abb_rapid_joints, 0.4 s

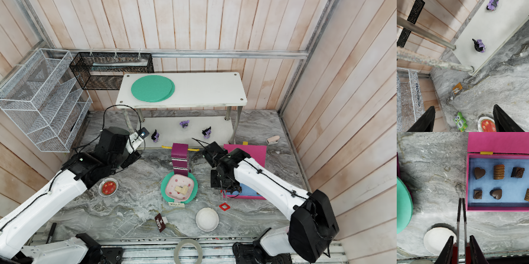R joints 36 81 62 -63 9 39, 226 -171 128, 19 -4 -98, -5 -100 3, 19. L joints -32 69 64 -37 -25 30, 328 184 260, 79 0 -62, -48 -63 -61, 69. Camera -118 -57 882, 63 -2 -78, -2 -100 1
T_ROB_R: MoveAbsJ [36.0,80.8,61.9,-62.9,9.0,38.6], vmax, fine, tool0;
T_ROB_R: g_MoveTo 19.5;
T_ROB_L: MoveAbsJ [-31.6,68.8,63.7,-37.3,-24.6,30.2], vmax, fine, tool0;
T_ROB_L: g_MoveTo 68.8;

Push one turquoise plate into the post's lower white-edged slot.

T_ROB_R: MoveAbsJ [22.9,78.9,58.0,-55.3,4.3,17.8], vmax, fine, tool0;
T_ROB_R: g_MoveTo 13.1;
T_ROB_L: MoveAbsJ [-33.7,70.3,65.4,-28.8,-29.0,40.8], vmax, fine, tool0;
T_ROB_L: g_MoveTo 69.5;
